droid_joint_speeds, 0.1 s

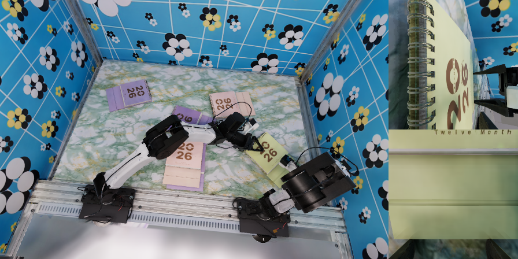R joints -58 81 34 -49 -16 -106, 128 -429 14, 19 20 -96, 72 -70 0, 70. L joints -57 149 106 13 42 -54, 254 -291 33, -21 -90 -38, -33 -31 89, 52. Camera -160 -27 883, 50 2 -87, 9 -100 3

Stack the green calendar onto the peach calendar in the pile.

[-0.02, 0.00, 0.00, 0.00, -0.01, 0.00, 0.25, -0.02, -0.27, -0.30, 0.63, 0.01, -0.72, 0.44]
